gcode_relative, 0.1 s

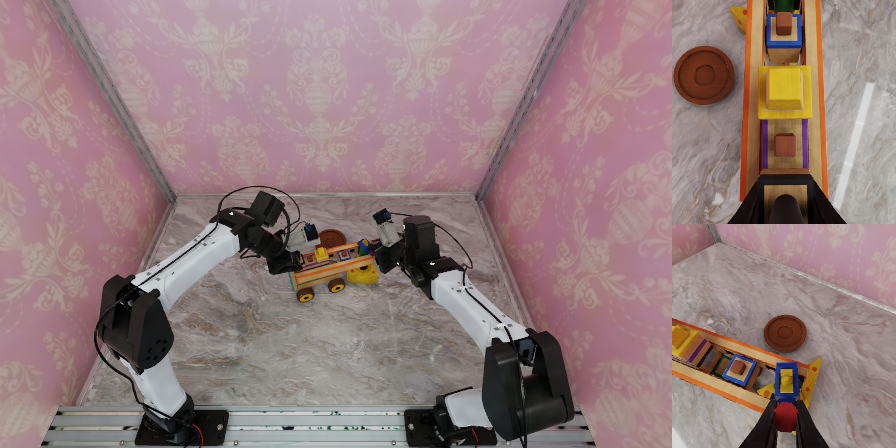R 387 -150 185, 66 51 -55, 60 -80 -2, 14. L 350 55 158, 16 -47 -87, -95 -31 0, 31. Camera -114 -57 872, 64 1 -77, 0 -100 -1

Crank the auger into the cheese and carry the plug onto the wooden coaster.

T1 G91 G1 X-0.2 Y-0.2 Z5.3 A0.2 B0.1 C0.1 S0.0
T2 G91 G1 X0.6 Y-0.4 Z0.0 A0.0 B0.0 C0.0 S24.7
